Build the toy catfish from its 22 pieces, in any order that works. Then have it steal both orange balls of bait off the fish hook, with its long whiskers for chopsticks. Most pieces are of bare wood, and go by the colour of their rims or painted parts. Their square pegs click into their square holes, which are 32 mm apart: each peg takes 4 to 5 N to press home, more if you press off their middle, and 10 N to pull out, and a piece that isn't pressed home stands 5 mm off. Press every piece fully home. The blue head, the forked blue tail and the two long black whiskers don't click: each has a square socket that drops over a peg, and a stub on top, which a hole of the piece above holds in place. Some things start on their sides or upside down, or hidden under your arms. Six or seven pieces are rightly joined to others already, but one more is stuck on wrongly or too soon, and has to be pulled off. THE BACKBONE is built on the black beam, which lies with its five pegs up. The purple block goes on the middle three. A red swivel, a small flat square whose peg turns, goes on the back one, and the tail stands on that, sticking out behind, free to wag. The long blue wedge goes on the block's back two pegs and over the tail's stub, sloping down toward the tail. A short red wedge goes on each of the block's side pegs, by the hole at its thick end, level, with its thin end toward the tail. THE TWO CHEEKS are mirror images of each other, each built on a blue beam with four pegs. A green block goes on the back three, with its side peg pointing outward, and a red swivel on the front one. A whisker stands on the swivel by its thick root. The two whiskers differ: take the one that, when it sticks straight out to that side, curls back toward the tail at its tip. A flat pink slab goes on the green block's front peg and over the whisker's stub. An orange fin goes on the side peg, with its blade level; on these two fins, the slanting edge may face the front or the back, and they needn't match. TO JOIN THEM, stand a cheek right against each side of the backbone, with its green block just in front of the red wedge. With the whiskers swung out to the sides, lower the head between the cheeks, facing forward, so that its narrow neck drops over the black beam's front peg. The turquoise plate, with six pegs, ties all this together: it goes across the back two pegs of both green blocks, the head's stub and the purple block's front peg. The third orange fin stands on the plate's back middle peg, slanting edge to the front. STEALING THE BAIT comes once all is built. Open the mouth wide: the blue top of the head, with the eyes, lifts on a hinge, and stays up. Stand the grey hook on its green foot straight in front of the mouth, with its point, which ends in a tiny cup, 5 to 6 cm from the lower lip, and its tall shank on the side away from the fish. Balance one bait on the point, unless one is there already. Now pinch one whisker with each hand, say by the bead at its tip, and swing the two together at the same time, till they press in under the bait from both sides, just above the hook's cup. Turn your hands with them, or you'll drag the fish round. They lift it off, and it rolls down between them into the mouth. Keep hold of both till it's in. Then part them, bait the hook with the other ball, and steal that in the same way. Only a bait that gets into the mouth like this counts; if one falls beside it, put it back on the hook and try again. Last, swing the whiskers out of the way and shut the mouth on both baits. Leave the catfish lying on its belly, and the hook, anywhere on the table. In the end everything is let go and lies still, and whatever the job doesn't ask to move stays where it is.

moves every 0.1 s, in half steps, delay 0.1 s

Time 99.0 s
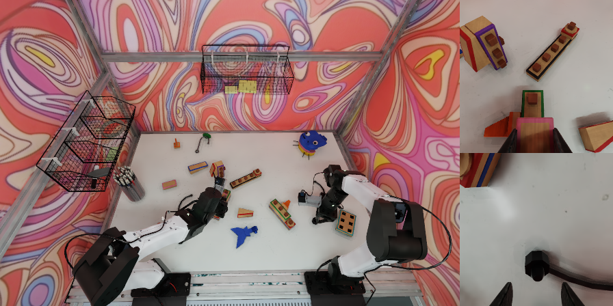C551 R589714338489599488534515593044 L491699354533559573592498460030

R491520489
R491512491
R491512491
R491514491
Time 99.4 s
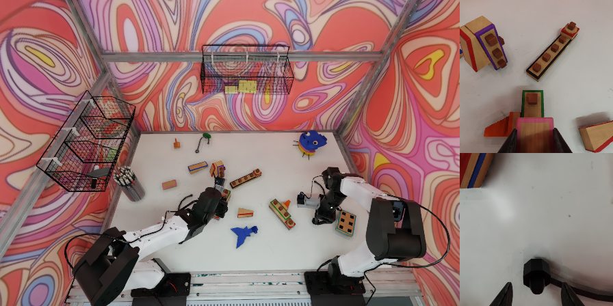C551 R589717338489599488534515593044 L491699354533559573592498460030

R489514489
R491510489
R491504491
R493500489
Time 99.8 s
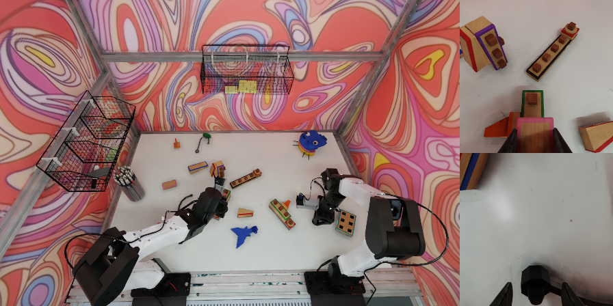C551 R589719338489599488533515593044 L491699354533559573592498460030

R492500487
R492500487
R492500487
R492498487
R492498487
R492498487
R492498487
R492498487
R493498489
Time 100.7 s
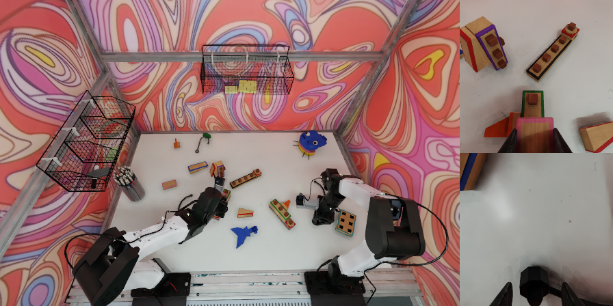C551 R589719337489599488534515593044 L491699354533559573592498460030

R493498491
R495496493
R495498493
R495496493
